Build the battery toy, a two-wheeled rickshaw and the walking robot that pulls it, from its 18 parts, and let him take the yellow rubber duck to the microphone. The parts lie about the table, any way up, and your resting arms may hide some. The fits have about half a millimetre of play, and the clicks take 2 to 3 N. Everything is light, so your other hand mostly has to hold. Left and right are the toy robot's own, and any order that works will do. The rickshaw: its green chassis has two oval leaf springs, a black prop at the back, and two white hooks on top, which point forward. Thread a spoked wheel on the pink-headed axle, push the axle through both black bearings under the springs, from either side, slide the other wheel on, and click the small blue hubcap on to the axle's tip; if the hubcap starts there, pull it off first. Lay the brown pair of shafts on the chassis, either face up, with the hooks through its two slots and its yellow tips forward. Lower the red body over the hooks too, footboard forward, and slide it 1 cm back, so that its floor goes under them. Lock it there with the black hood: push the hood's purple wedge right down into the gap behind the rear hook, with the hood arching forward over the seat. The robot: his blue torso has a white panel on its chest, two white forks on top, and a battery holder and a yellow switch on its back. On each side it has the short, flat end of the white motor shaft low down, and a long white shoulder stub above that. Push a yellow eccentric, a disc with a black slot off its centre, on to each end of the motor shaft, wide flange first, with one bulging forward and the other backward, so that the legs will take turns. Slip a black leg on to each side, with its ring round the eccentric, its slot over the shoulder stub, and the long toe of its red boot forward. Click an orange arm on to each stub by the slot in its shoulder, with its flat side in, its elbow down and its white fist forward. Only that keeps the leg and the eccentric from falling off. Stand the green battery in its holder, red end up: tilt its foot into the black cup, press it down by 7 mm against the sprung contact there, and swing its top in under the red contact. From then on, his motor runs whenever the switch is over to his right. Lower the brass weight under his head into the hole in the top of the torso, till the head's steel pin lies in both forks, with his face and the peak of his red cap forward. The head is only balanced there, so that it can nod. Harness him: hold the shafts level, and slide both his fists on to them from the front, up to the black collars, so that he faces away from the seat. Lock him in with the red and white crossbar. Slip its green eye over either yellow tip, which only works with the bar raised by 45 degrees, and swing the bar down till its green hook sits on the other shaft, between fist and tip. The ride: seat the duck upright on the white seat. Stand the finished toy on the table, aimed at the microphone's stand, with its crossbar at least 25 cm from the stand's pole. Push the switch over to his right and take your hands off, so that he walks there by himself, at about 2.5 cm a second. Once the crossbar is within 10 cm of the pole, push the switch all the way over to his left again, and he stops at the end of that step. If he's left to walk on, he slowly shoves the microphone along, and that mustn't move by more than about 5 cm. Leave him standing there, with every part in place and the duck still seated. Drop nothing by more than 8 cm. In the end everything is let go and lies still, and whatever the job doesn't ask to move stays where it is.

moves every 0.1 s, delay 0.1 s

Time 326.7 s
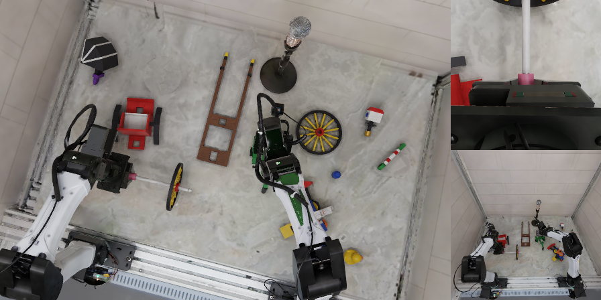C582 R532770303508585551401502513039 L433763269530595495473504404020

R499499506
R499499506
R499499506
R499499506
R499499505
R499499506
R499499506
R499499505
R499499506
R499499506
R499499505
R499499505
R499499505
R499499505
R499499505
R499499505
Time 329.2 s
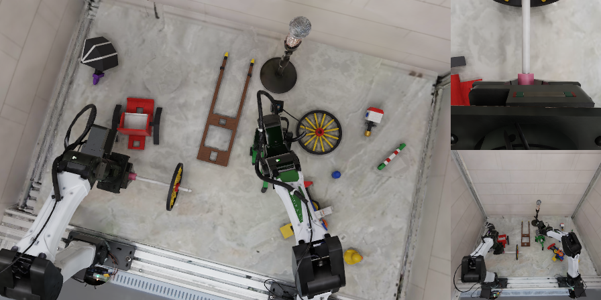C582 R532769305508585553401502512020 L433763269530595495473504404020

R500501497499500500490
R500501497499500500490
R500501497
R500501497
R500501497
R500501497
R500501497
R500502497
R500502497
R500501498
R500501498
R500501498
R500501498
R500501498
R500501498
R500502498
R500501498
R500501498
R500501498
R500501498
R500501498
R500501498
R500501498
R500501498
R500501498
R500501498
R500501498
R500493499
R500485500
R498469497500500499490
R495453496503501499490
R481441484508503498490
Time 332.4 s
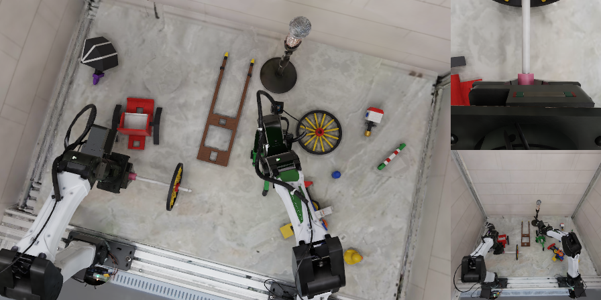C582 R532769303509587548401504512020 L433763269530595495473504404020

R468431470513505496490
R455433457518506495490
R454444448519508494490
R461463447520511495490
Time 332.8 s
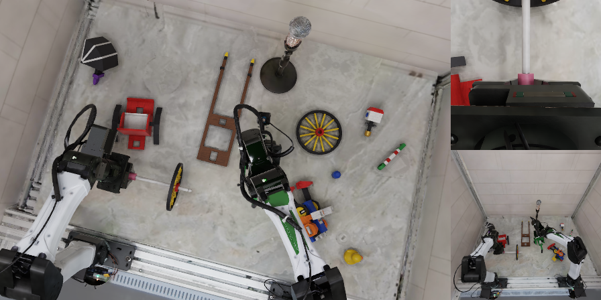C582 R520753291511583555401506511020 L433763269530595495473504404020

R467475450521514496490
R472484456523514499490
R474485464526513502490
R476483479525512505490
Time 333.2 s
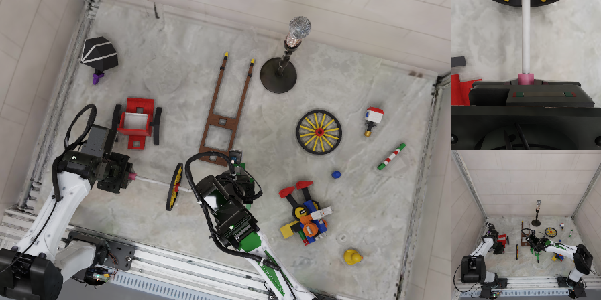C582 R505751270518574564402512514020 L433763269530595495473504404020

R476479491523511507490
R479476505519510507490
R482480510515508505490
R487484513511507504490
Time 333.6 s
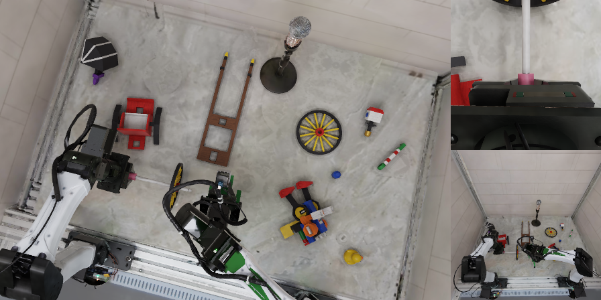C582 R498750263520565573402507520020 L433763269530595495473504404020

R492485512509505503490
R495485509508504503490
R496485508508503502490
R496485508507503502490
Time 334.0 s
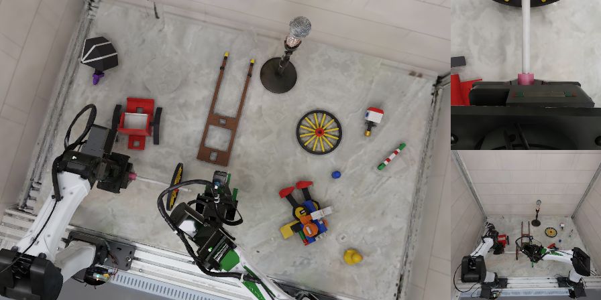C582 R496750265521564574403506523020 L433763269530595495473504404020

R496486508507503502490
R496486508507503502490
R496486507507503502490
R496486507507503502490
R496486507507502502490
R496487507507502502490
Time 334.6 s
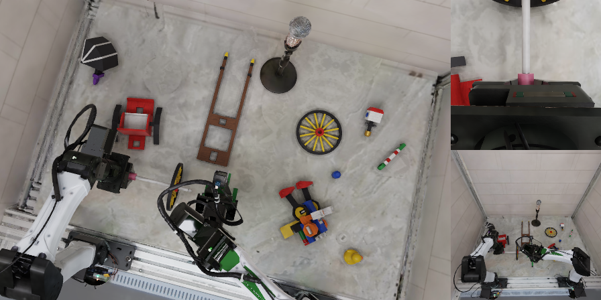C582 R496750265521563574403505524020 L433763269530595495473504404020

R496487507507502501490
R496487507507502501490
R496487507507502502490
R495487507507502502490
R495487507506502502490
R495487507506502502490
R495487507507502502490
R495487507507502502490
R495487507506502502490
R495487507506502502490
R495487507506502502490
R495487507507502502490
R495487507507502502490
R496488507506502501490
R496489506505502501490
R496490506505502502490
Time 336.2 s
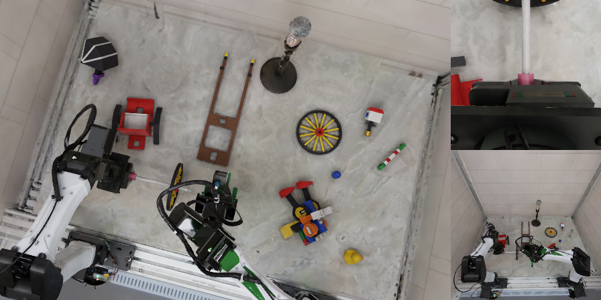C582 R496749265522562575403505524020 L433763269530595495473504404020

R497492505505502501490
R498493504504502501490
R498493504504501501490
R498493504504501501490
R498494504504501500490
R498493504504501500490
R498493504504501501490
R498493504504501501490
R498493504504501501490
R494494505504501501490
R492495505504501501490
R490495506504501502490
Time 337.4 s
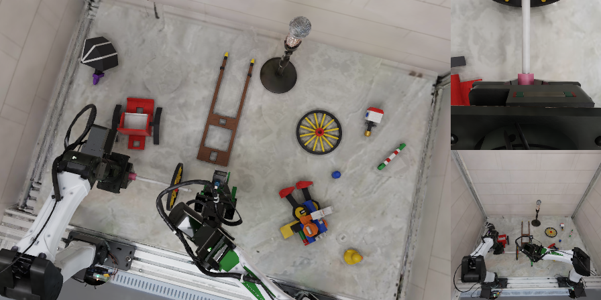C582 R495748266522562576403504525020 L433763269530595495473504404020

R488495506504501502490
R488495506504502502490
R487495506504502503490
R491495505503502502490
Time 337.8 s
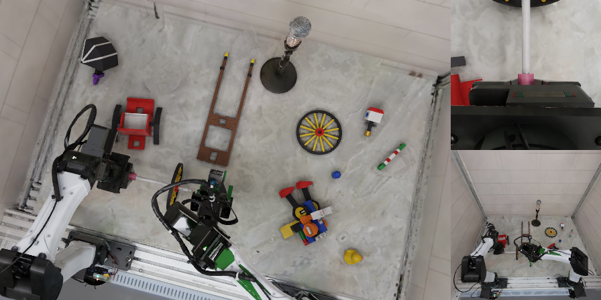C582 R492748266521561576403503524020 L433763269530595495473504404020

R496495504503502501490
R498495503503501501490
R499496502
R499496502
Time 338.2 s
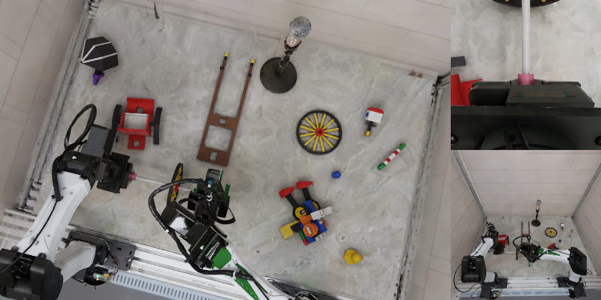C582 R491748267521561576403502525020 L433763269530595495473504404020

R499496502
R499496502
R499496502
R499496502
R499497502
R499498501
hold
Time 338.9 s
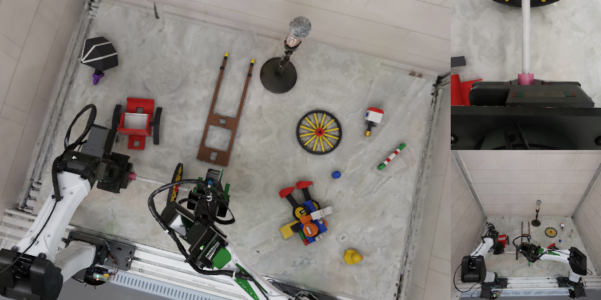C582 R491747267521560577403501525020 L433763269530595495473504404020

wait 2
R498499501
R496500501
R494499502
R492500503
R487500504
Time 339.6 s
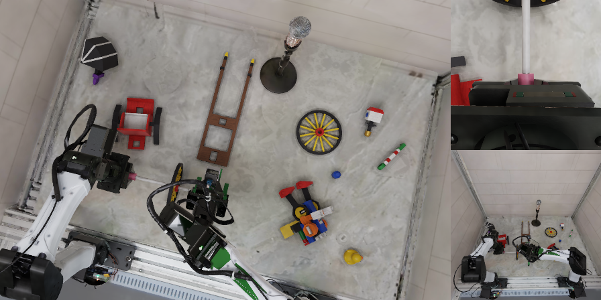C582 R490747268521559578403500525020 L433763269530595495473504404020

R484500505
R480500505
R479499506
R481499505
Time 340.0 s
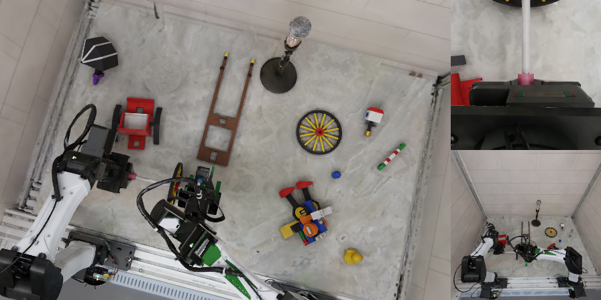C582 R484747269520559578403500524020 L432763270530595495474504404019

R482500505
R483500505
R482500505
R482500505499502500490
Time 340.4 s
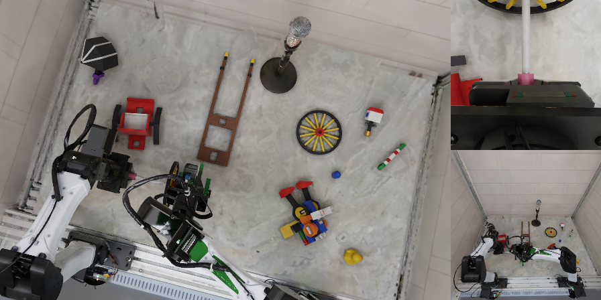C582 R477747271520559578403500524020 L432763270530595496474504404019

R482500505
R482500505
R483500505
R483500505
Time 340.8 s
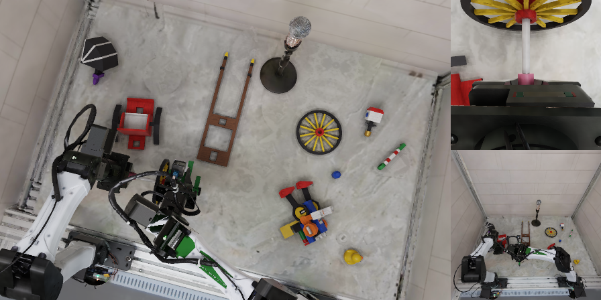C582 R470747273520560578403500525020 L433763270530595496474504404019

R483500505
R482499505
R482499505
R489500503
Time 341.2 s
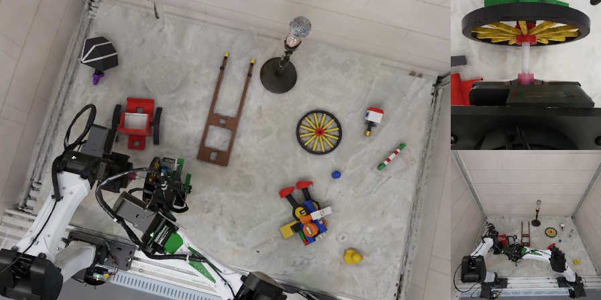C582 R463747274520560578403500525020 L433763270530595496474504404019

R491500503
R492499503
R490500504
R492500504
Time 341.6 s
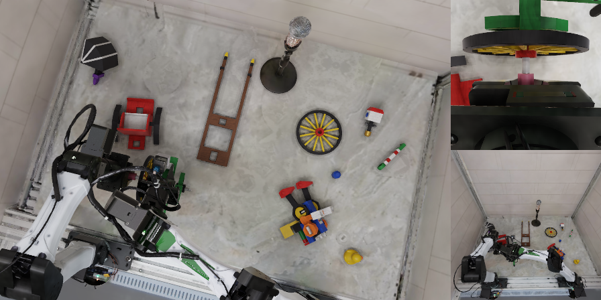C582 R459747275520560577403500525020 L433763270530595495473504404019

R494500503
R494500503
R493500504
R493500504
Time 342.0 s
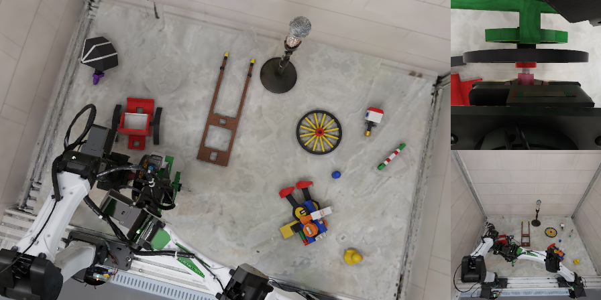C582 R456747276520560577403500525020 L433763270530595495473504404019

R496500503
R499500502
hold
hold
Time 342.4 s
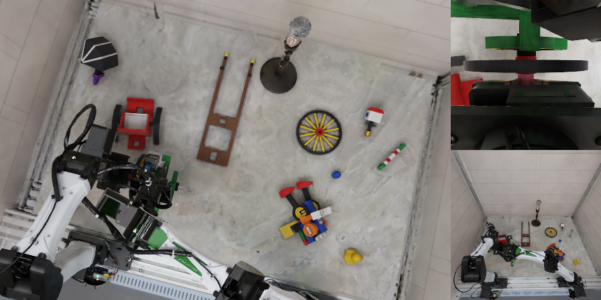C582 R455747276521560577403501525020 L432763270530595495474504404019

hold
hold
hold
hold
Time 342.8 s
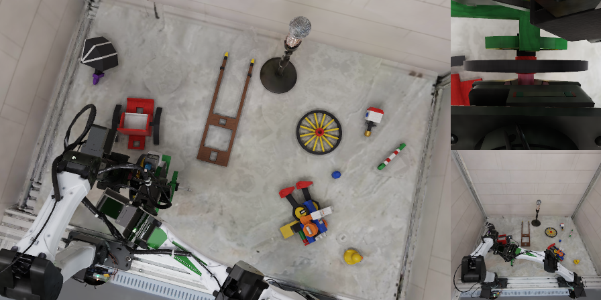C582 R455747276521560577403501526020 L432763270530595495474504404019

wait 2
R499498499505501499490
R499496497509501498490
R499495495512501498490
R499495493514500497490
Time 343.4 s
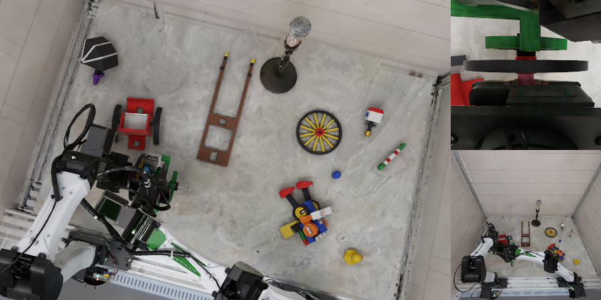C582 R454746276522557579404500527020 L432763270530595496473504404019

R501494492513500496490 L502500498
R501494492512499496490 L503500497
R501494492512499496490 L503500497
R501495492512499495490 L503500497
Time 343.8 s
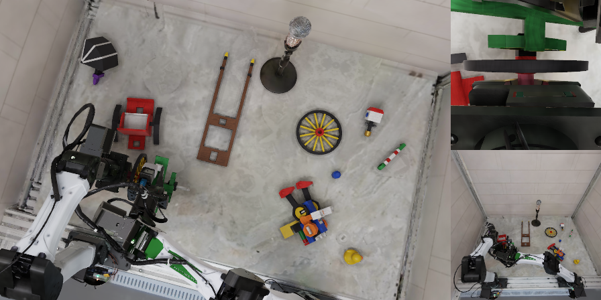C582 R453745273524543587404498527020 L431764270529596496472505404019

R502496495507499496490 L503499498
R503497498503499497490 L504499498
R503497498 L503499498
R503498498 L503499498
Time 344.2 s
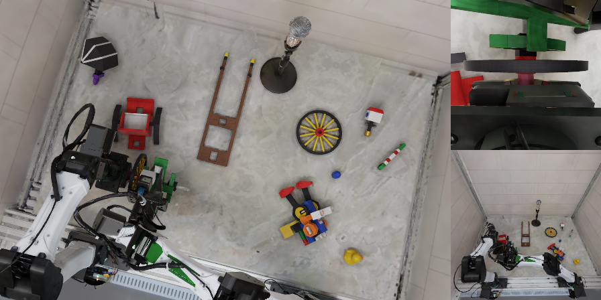C582 R453745272525535590404499527020 L431764270528596496473504404019

R503497498 L504499498
R503497498 L503499498
R503498498 L503499498
R503497498 L503499498
R503497498 L503499498
R503497498 L503499498
R503498498 L503499498
R503498498 L503499498
R503498498 L503499498
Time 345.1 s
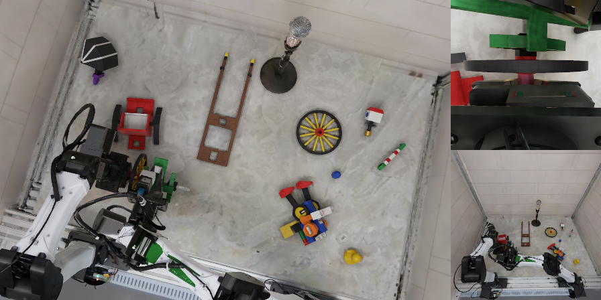C582 R453745272525534590404499527020 L431764270529596496473504404019

R503498498 L503500498
R503498498 L503500498
R502498499 L502500499
hold
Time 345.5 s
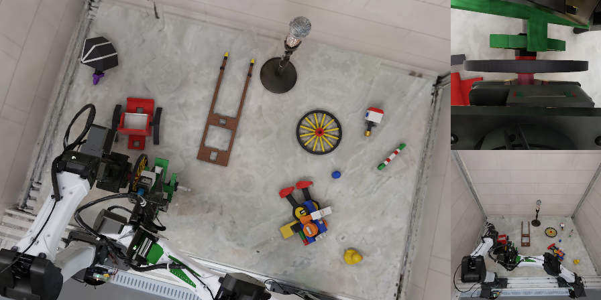C582 R453744271525534591404500527020 L432763270530595496473504404019

hold
hold
R500500499499500500514
R500500499500500500506
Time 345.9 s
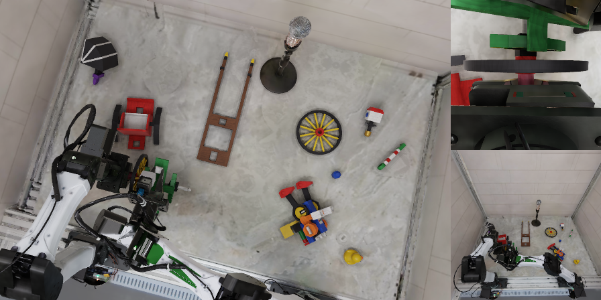C582 R454744271525534591404500527021 L432763269530595495474504404019

R500499497500500500518
R501499495500500500511 L497501504502501502490
R503496486500500499509 L496501505503501502490
R504493477 L496501505503501502490
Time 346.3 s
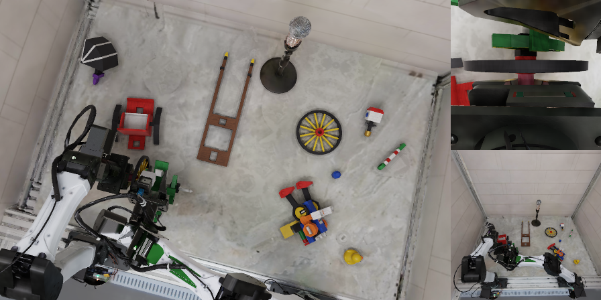C582 R454745271525534591404500527039 L433763268532594493475502403019

R518481472496500493500 L496501505503501503490
R533471470493499486500 L496501505503502502490
R555462480487499476505 L496501505503501502490
R570460489482499468505 L496501505503501502490
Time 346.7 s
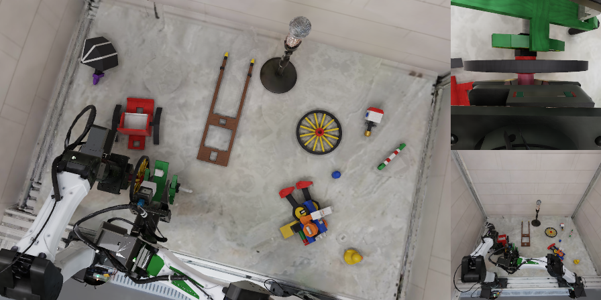C582 R457740264526535590403506525041 L433763268532594493475502403019

R573473498476497463500 L496501505503502502490
R574490505471496459500 L496501505503502502490
R568512509467494458500 L496501505503502502490
R561524511465492458500 L496501505503502502490
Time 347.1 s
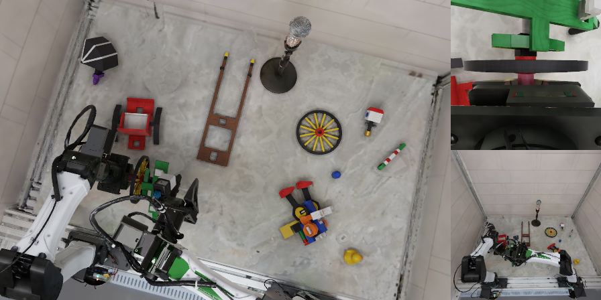C582 R477727266537540584409536522044 L433763268532594493475502403019

R556530512463490461500 L496501505503502502490
R554530514462488464500 L497501505503501502490
R553527515461487468500 L497501505503501502490
R552525515460485470500 L497501505503501502490
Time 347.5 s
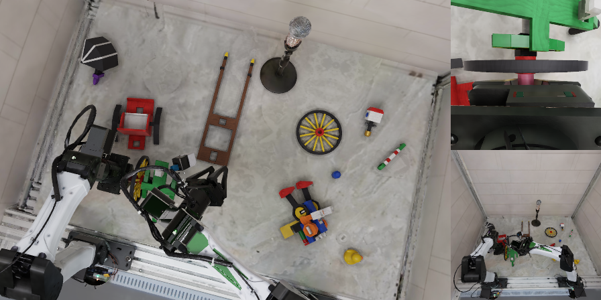C582 R495736273549549572429571500044 L433763268532594493474502403019

R551525516460484473500 L497501505503501502490
R551526515458482475500 L497501505503501502490
R550528516458481478500 L497501505503501502490
R549529517457480481500 L497501505503501502490
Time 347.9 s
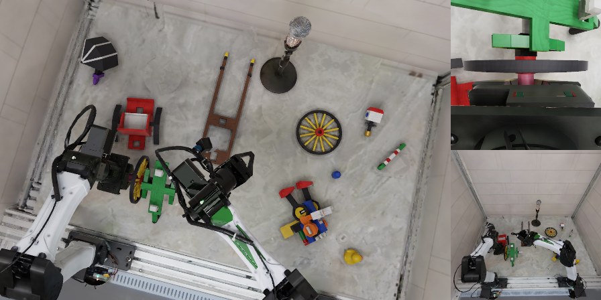C582 R513742280557558558451581467044 L433763268532595493474502403019

R548533518456478483500 L498501504
R547536519454476485500 L499501503
R546539522454474489500
R546539522454473491500
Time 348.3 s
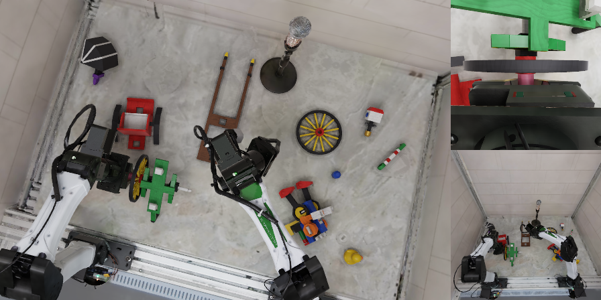C582 R532748287560567543472568433044 L432763269530595495473504404019

R547539522454471495500
R547539521454470497500
R545539518455469500500
R544540514456469502500
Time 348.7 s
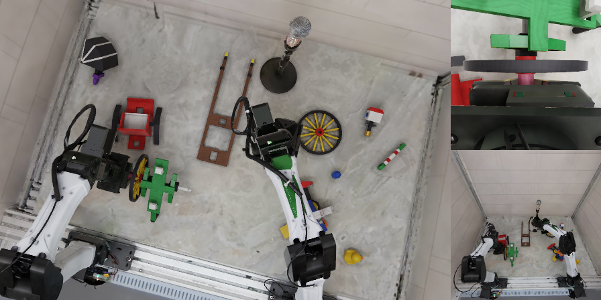C582 R551755297558576530492541409044 L432764270530595495473504404019

R535540508462473503500
R527541503468476504500
R515540495475483504500
R507537493482488504500
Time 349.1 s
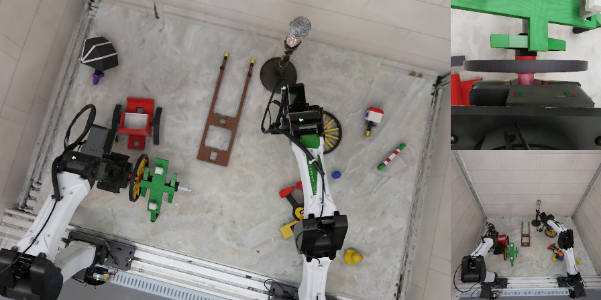C582 R567762303553582519511515402044 L432764270530595496473504404019

R499529492487492504500
R496524493490495504500
R495522491491497504500
R495521490491498504500
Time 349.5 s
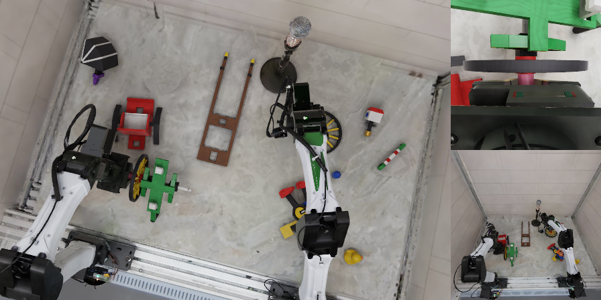C582 R568765304552584518518510402044 L432764270530595496473504404019

R495521490491498504500
R495520489491499504500
R495520489491499504500
R495520489491499504500
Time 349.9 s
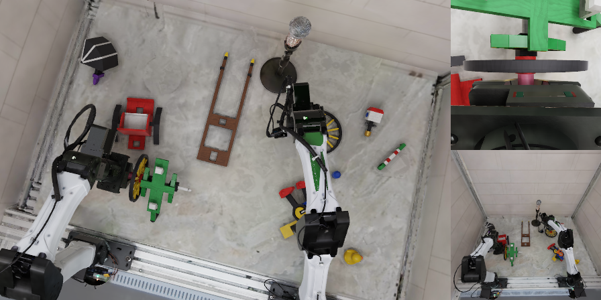C582 R568765304551584518519510402044 L432764270530595496473504404019

R495520489491499504500
R495520489491499503500
R495520489491499503500
R496520489491499503500
R497520489491499503500
R496520489491499503500
R496520489491499503500
R496520489491499503500
R496520489491499503500
R496520489491499503500
R496518490492499503500
R498514491493499502500
R499507494496500502500
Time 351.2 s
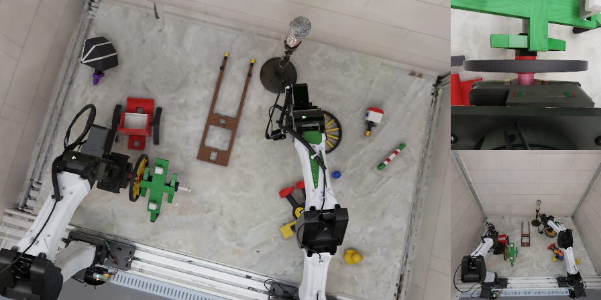C582 R567769303550586514519505402044 L432764270530595496473504404019

R499502496
R499502497
R500501497
R500501498
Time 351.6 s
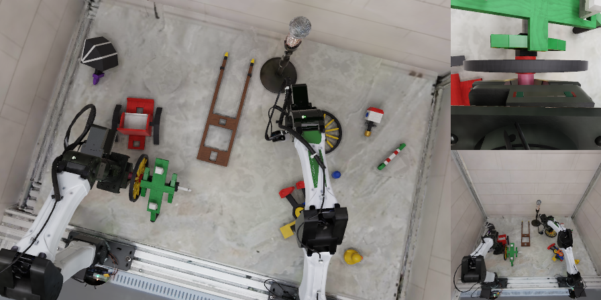C582 R567770302549586513520504402044 L432764270530595496473504404019

R500501498
R503508499
R506513499
R508516500
R508514500
R507511502
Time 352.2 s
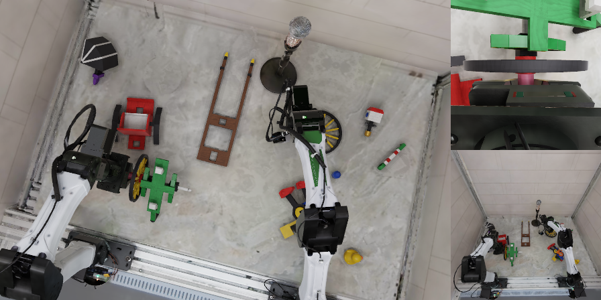C582 R568773301549586512520502402044 L432764270530595496473504404019

R506510502
R505510503
R505511502
R506512502
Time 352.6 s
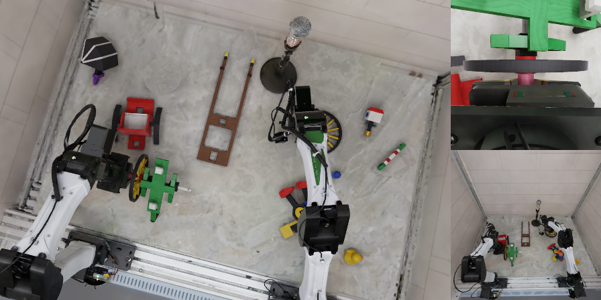C582 R570775302549586512520503402044 L432764270530595496473504404019

R506512501
R504509501
R503507501
R502505500
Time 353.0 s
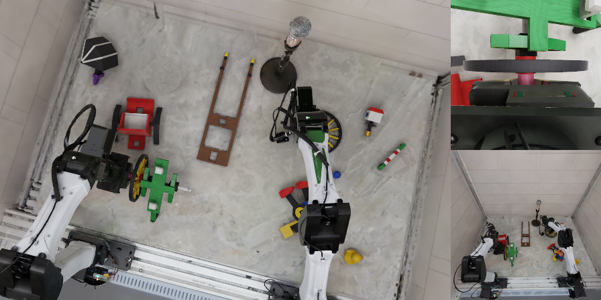C582 R571777302549586512520503402044 L432764270530595496473504404019

R501504500
R501504499
R501503499
R501503499
R501503499
R501503499
R501503499
R501503500
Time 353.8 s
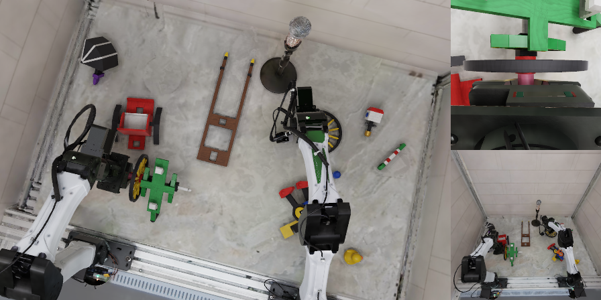C582 R571777302549587512520503402044 L432764270530595496473504404019

R501502500
hold
hold
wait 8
R500499501500499500470
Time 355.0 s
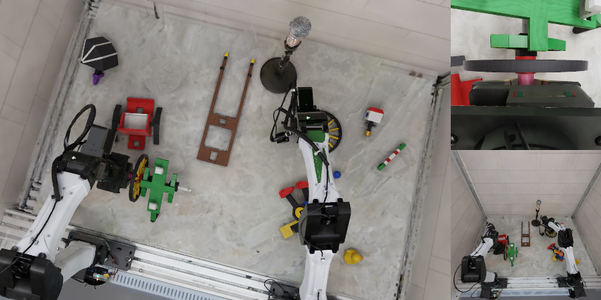C582 R571778302548587512519503402044 L432764270530595496473504404019

R500500500500499500470
R500500500500499500483
R500499500500500500489
R500499500500500500489
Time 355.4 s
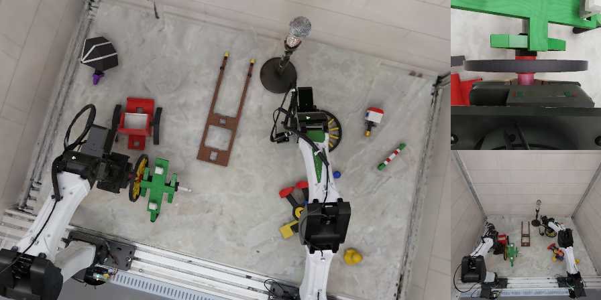C582 R571778302548587512520502402026 L432764270530595496473504404019

R500499500500500500489
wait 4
R500490500
R500480500
R492465495504501504490
R483453490508502508490
R463448478516503517490
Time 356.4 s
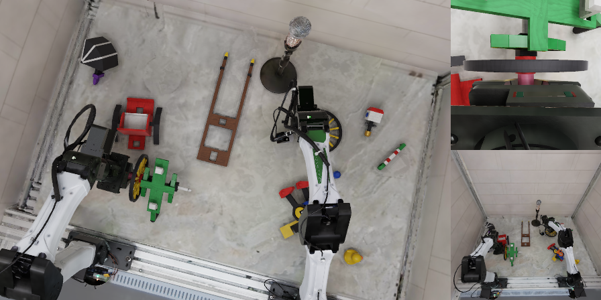C582 R570776301547588511520502402026 L432764270530595496473504404019

R447440471525505525490
R433438470532505532490
R424440479536505536490
R421448482534504540490
